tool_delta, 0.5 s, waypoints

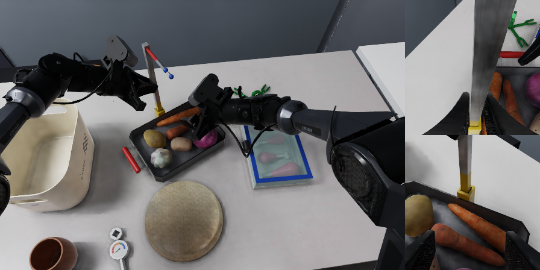R -24 539 408, -70 57 42, 52 0 86, 63. L -130 487 452, 66 59 46, 57 1 -82, 12. Camera 639, 0 85 53, 100 0 0

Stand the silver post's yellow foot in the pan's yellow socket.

R500499500500500500499 L486498512501501500488
